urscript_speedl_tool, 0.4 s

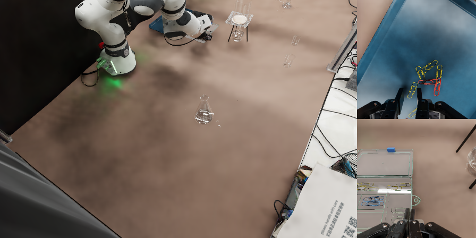R 101 876 1174, 35 76 54, 84 0 -54, 3. L -113 879 1404, 1 100 1, 99 -1 -10, 24. Camera 900, -6 82 56, 100 7 0

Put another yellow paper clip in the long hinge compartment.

speedl(in_tool([0.000, 0.000, 0.000, 0.00, 0.00, 0.00]), a=5) # right
rq_move(255) # right
speedl(in_tool([0.000, 0.001, 0.000, 0.00, 0.00, 0.00]), a=5) # left
rq_move(185) # left
